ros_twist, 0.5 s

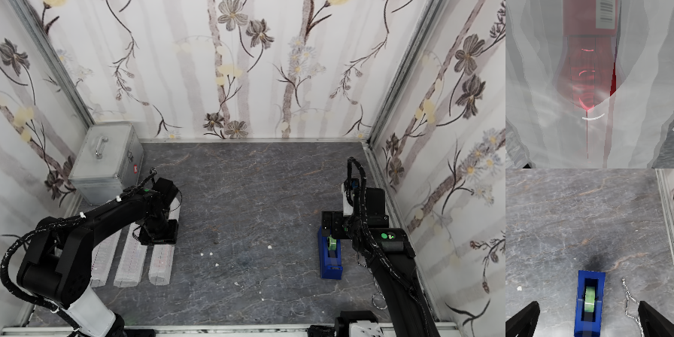R 265 -303 193, 63 1 -77, 0 -100 -1, 94. L 269 216 44, -2 1 -100, 3 -100 -1, 54. Camera -120 -48 891, 63 -1 -78, -1 -100 1

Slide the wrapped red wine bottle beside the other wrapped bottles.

right_twist: {linear: {x: 0.000, y: 0.000, z: 0.000}, angular: {x: 0.00, y: 0.00, z: 0.00}}
right_gripper: {position: 0.094}
left_twist: {linear: {x: 0.002, y: -0.011, z: -0.012}, angular: {x: -0.01, y: -0.01, z: 0.01}}
left_gripper: {position: 0.076}
